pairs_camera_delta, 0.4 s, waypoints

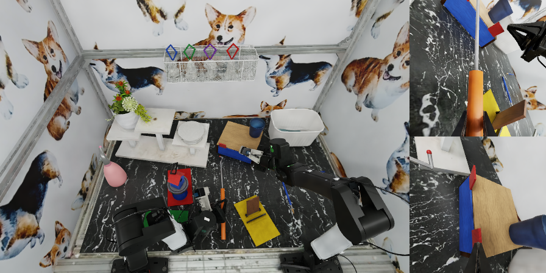R 201 77 928, -47 -18 86, 37 -93 1, 0. L 73 265 846, 56 -38 73, 64 -36 -68, 16. Camera 884, -1 -65 -76

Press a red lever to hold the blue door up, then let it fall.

R: position x=+1 y=+6 z=+31 rotation rx=-2.1 ry=+2.9 rz=+0.1 | L: position x=-10 y=+5 z=+5 rotation rx=+1.4 ry=-2.9 rz=+0.1 grip=-16
